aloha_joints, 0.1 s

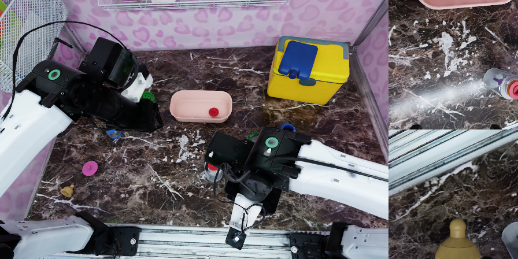R joints 63 83 68 -74 -7 -93, 94 -82 146, -11 5 -99, 41 91 0, 36. L joints -27 79 81 -71 8 -19, 256 148 229, 23 -28 -93, -19 -95 24, 51. Camera -4 -8 699, 46 9 -88, 4 -100 -8
[-0.465, 1.382, 1.410, -1.238, 0.148, -0.331, 0.55, 1.092, 1.450, 1.184, -1.299, -0.115, -1.627, 0.39]

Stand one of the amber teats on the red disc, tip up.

[-0.449, 1.311, 1.353, -1.154, 0.202, -0.442, 0.56, 1.057, 1.311, 1.165, -1.434, -0.115, -1.665, 0.32]
